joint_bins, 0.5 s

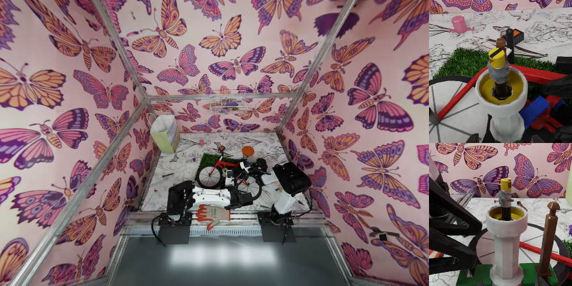R joints 19 104 26 72 -76 -5, 241 -57 146, -7 100 -1, 100 7 1, 34. L joints -83 107 74 -54 -69 -81, 200 -11 159, 92 11 -36, 8 -99 -9, 37. Camera -116 49 883, 64 1 -77, 0 -100 -2

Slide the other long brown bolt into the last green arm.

128 128 128 128 128 128 96 129 113 160 73 194 152 104
